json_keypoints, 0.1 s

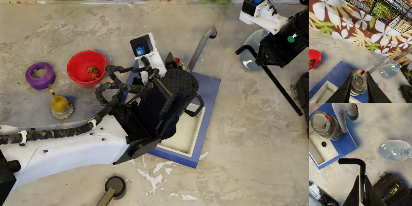R 400 -239 166, 16 26 -95, 68 -73 -8, 11. L 394 -20 171, 96 -5 -27, 5 -93 37, 31. Camera 4 0 696, 48 0 -88, 0 -100 0
{"right": {"points": [381.5, -269.6, 280.6, 389.7, -227.5, 167.5, 410.9, -250.3, 164.8]}, "left": {"points": [279.0, -13.7, 203.3, 395.8, -43.8, 180.8, 393.2, 3.5, 161.9]}}

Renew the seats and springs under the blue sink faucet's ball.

{"right": {"points": [373.9, -288.2, 255.8, 376.1, -265.3, 137.6, 388.2, -281.1, 136.4]}, "left": {"points": [279.0, -13.7, 203.3, 395.8, -44.1, 180.8, 393.2, 3.8, 161.7]}}
